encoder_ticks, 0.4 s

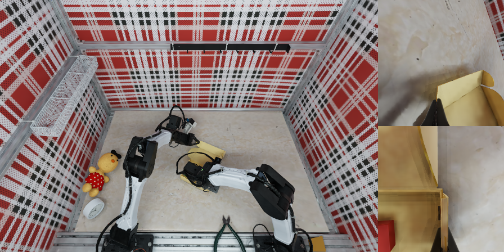R joints 56 116 76 -50 25 83, 257 -49 27, 34 -25 -91, -46 -88 7, 5. L joints -19 137 99 -19 46 -5, 481 19 39, 13 -80 -58, -51 -55 66, 2. Camera -96 57 911, 62 1 -78, 1 -100 0
2684,3369,2908,1475,2333,2987,5,1836,3610,3174,1837,2577,1988,2

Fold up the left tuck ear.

2684,3369,2908,1475,2332,2986,0,1812,3567,3124,1871,2483,1984,0
